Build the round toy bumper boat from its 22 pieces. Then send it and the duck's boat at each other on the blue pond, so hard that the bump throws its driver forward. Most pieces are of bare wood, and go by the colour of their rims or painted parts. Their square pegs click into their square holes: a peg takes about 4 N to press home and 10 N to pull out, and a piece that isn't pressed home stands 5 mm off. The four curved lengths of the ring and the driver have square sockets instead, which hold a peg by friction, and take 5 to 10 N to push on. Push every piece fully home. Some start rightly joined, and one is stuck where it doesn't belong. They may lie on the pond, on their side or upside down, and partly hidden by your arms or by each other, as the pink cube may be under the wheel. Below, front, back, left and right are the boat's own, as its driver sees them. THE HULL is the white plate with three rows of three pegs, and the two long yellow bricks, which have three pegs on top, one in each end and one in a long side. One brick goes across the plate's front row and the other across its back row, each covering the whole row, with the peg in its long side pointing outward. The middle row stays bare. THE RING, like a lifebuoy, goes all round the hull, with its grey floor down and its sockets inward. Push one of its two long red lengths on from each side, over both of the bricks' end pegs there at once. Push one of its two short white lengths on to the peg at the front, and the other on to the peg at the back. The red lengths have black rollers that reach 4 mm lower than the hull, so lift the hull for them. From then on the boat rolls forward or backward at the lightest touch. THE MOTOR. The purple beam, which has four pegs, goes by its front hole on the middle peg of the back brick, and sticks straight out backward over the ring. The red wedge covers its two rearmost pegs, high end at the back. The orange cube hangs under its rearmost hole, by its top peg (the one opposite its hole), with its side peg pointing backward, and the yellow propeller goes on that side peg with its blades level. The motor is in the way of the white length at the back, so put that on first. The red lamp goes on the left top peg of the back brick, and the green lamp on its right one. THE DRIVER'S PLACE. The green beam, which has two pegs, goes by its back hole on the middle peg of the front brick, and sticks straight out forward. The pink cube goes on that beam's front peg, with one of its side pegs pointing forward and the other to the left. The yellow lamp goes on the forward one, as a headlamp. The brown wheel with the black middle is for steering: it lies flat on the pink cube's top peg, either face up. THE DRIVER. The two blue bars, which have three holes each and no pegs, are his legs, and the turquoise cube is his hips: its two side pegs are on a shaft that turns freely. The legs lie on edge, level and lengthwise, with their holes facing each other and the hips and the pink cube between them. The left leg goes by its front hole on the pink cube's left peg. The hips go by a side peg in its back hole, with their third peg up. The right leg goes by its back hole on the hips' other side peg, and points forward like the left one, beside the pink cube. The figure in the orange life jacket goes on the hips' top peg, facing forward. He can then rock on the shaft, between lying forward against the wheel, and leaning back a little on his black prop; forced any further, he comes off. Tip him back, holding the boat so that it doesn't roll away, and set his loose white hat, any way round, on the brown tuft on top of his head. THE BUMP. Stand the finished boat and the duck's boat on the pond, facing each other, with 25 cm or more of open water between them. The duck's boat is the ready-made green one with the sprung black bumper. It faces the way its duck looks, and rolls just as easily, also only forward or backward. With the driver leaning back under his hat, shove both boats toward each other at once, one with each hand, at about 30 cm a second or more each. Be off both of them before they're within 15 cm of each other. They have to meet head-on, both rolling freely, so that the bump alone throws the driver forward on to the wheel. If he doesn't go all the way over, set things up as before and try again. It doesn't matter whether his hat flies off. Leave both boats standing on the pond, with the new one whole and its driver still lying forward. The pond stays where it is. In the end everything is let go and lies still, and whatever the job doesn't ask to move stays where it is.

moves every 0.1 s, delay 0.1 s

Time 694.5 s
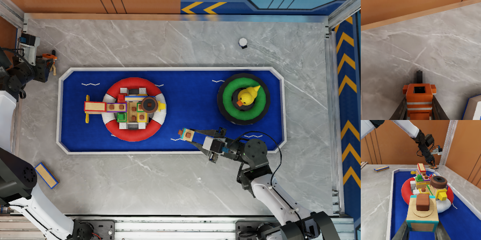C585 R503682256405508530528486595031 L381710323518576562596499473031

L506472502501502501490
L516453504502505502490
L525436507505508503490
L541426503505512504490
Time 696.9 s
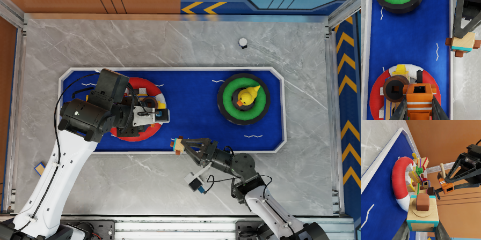C585 R497686251409516537493404526031 L475677264545589499501499400031

R487498502521500492490 L509529457497517506490
R491498502511501496490 L506521472499510505490
R496498502506501498490 L506515481500505504490
R500496501503501499490 L504502491502503502490
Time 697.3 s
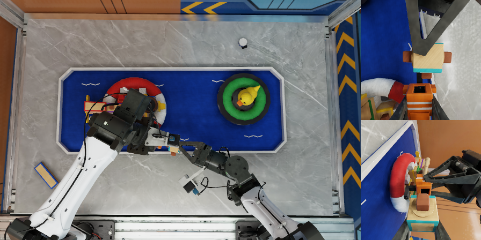C585 R495687250410518539483402507031 L479689250538591484484490402031

R499496500 L500495496503501500490
R499496500 L497493498
R499496500 L497493497
R499496500 L498493496
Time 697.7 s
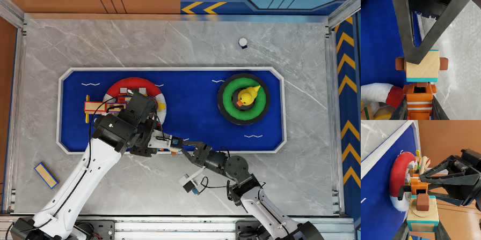C585 R495687251410518540483402506031 L480690250538591485483490402031

R499496500 L497493495
R499496500 L497493496
R499496499 L497493496
R499496499 L498493497
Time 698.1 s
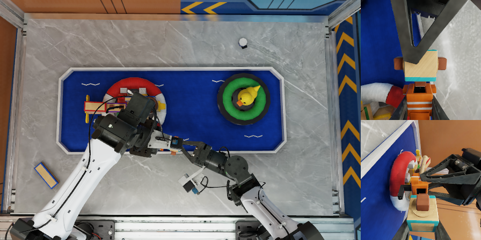C585 R495687251410518540483402506031 L480690250538591485483490402031

R499496499 L498493497
R499497499 L497494497
R499497499 L497496498
R499497499 L497497498
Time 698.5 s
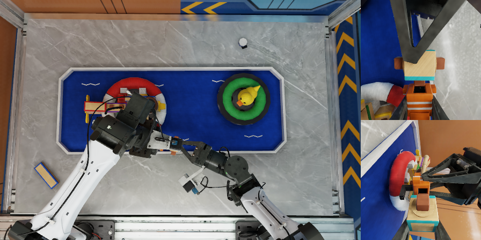C585 R495686251410518540483402505031 L480689250538591485483491402031

R499498499 L498497498
L498497498
L498497498
L497497498
L497497498
L498498498
L498498498
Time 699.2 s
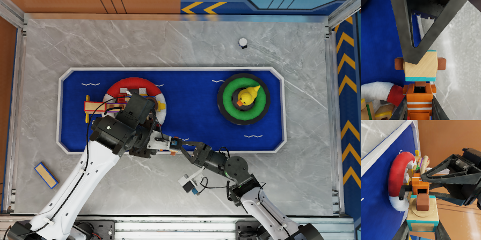C585 R494686251410518540483402505031 L480688250538591486483492402031

L498499498
L498499498
L498498498
L498498498
L498498498
L498498498
L498498498
R500498502499498498490 L498498498
R499496504499497496490 L498498498
R499496503499497497490 L498498499
R497502500498497497490 L499499499
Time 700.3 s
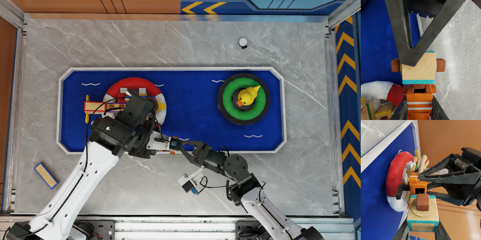C585 R493683252410518539482402503031 L480688249538591486483493402031

R496510497497498497490 L500500499
R496510497497498498490
R496507500 L501500499
R494507501 L502499499499501500490
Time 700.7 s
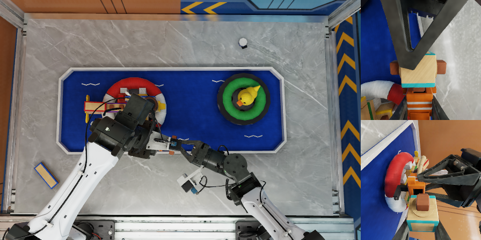C585 R493684251410519538481402504031 L480688250538592487483493402031

R493508501 L503499499
R493510502497500499490 L503499499499501499490
R495510500496499499490 L504498499
R495509498496498499490 L506498499
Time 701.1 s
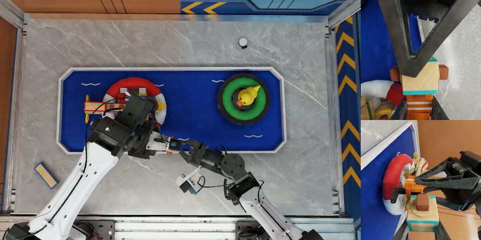C585 R491683251409519538481402503031 L479688249537592486483492402031

R498510499497499499490 L506497499499501497490
R500510500497500499490 L506497499500501497490
R500510500497500499490 L507497500500501497490
R500510500497500499490 L507497499500501497490
R500510500497499499490 L507497499500501497490
R500510500497500499490 L507497500500501497490
R500510500497500499490 L507497499500501497490
R500510500497500499490 L507497499499501497490
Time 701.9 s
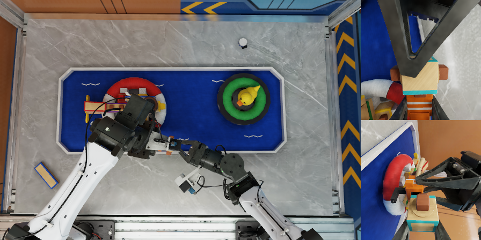C585 R491684251409519537481402503031 L479688249537592487483492402031

R500509500497500499490 L507497499500501497490
R500509500497500499490 L507497499499501497490
R500509500497500499490 L507497499499501497490
R500509500497499499490 L507497499499501497490
R500509500497500499490 L507497499499501497490
R500509500497500499490 L507497499499501497490
R500507499497500499490 L507497499500501496490
R500507499497500499490 L507497499500501496490
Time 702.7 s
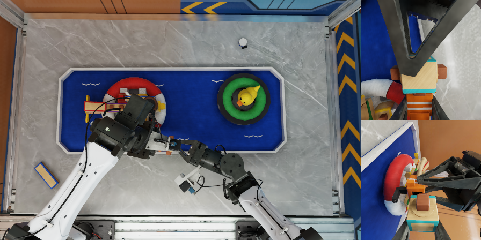C585 R491684251409519537481402504031 L479688249536592487483492402031

R500507500497500499490 L507497500500501496490
R500507500497500499490 L507497499499501497490
R500507499497500499490 L507497499499501497490
R500507499497500499490 L507497500500501496490
R500507499497500499490 L507497500500501496490
R500507499497500499490 L507497499500501496490
R500507499497500499490 L507497499499501497490
R500507500497500499490 L507497499499501497490
R500507499497499499490 L507497500500501496490
R500506499 L507497500500501496490
R500506499 L507497500500501496490
R500506499 L507497500500501496490
R500509498497499498490 L510494499500501495490
R499513496496499498490 L512492499501502494490
R499514495496499498490 L513491499501502493490
R500518494495499497490 L514489499501502492490
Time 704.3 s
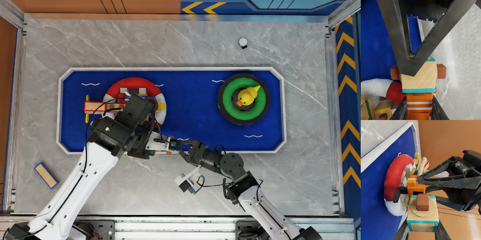C585 R491684251409519537481402504031 L478688249536592487484492402031

R501521493494499496490 L515488499501502491490
R501525492492499495490 L517487499502503491490
R502528491491499494490 L518485499502503490490
R503532490490499493490 L518484499502503490490
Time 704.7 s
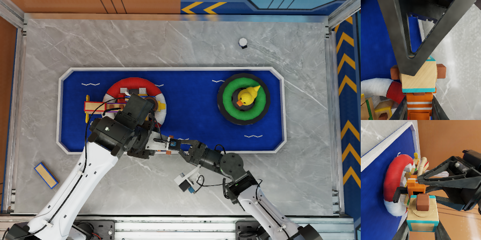C585 R491685251409519537482402504031 L478688249536592487484492402031

R504536489489499493490 L519483499502503489490
R504537489489500492490 L519482500502503489490
R504539488488500491490 L520481500503503488490
R505543487486500490490 L520479501503503488490
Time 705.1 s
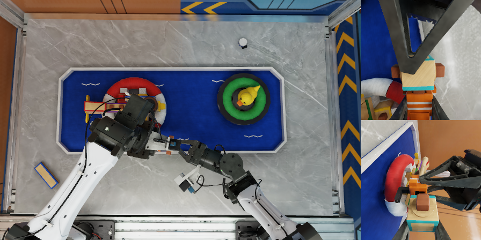C585 R491686251409519538482402505031 L478688249536592486484492402031

R504541487487499491490 L520480501503503488490
R503535489489499492490 L518481501503502489490
R502533489489499492490 L518482501503502489490
R502529491491499493490 L516484500503502490490
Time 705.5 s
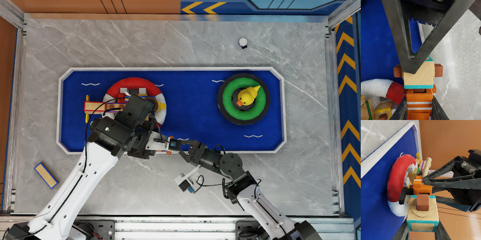C585 R491687251409520538481402506031 L479688249537592486484492402031

R501525492492499494490 L515485500502502491490
R500522493493499495490 L514487500502502492490
R499518494494499496490 L512489500502502493490
R499515495496499496490 L511491499501502494490
R498511496497499497490 L510493499501502495490
R498510496497499497490 L509493499501502495490
R496507497498499498490 L508494499501501496490
R494504498499499499490 L508496498500501496490
R492500499500499500490 L507497498500501497490
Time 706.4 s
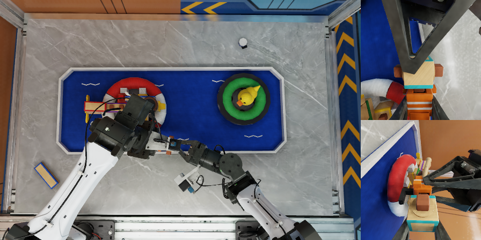C585 R491687251409519538481402505031 L478688249536592486484492402031

R492499499501499500490 L507498498500502497490
R492499498 L512495498500502494490
R492498497501498501490 L516493497500503492490
R491498497 L519492497500503491490
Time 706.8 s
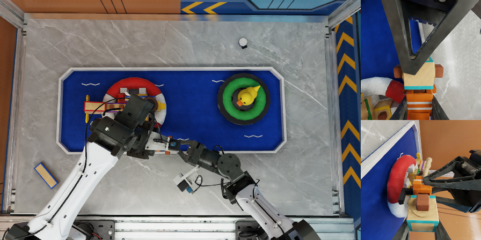C585 R490687251410520538481402505031 L478689249535593487484492402031

R491498496501497501490 L523490497500504489490
R490497495501496501490 L527488496500504487490
R489497494501495501490 L530486496500505485490
R488497493501495501490 L534484495501505483490
